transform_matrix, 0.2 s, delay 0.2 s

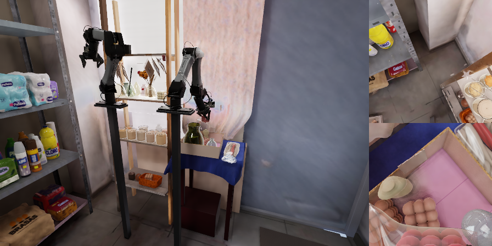R 355 -332 -127, 34 -30 -89, -61 -79 3, 49. L 95 448 248, 25 55 -80, 91 -41 0, 92. Camera -947 -620 260, 90 32 -31, 33 -94 0
right matrix: 0.716 -0.612 0.337 0.355 -0.536 -0.791 -0.296 -0.332 0.447 0.031 -0.894 -0.127; gripper: 0.049
left matrix: 0.324 0.912 0.251 0.095 0.726 -0.410 0.552 0.448 0.606 0.003 -0.795 0.248; gripper: 0.092

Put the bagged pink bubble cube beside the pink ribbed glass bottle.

right matrix: 0.725 -0.548 0.418 0.290 -0.453 -0.836 -0.309 -0.256 0.519 0.035 -0.854 -0.058; gripper: 0.044
left matrix: 0.325 0.912 0.251 0.095 0.727 -0.411 0.550 0.448 0.605 0.004 -0.796 0.248
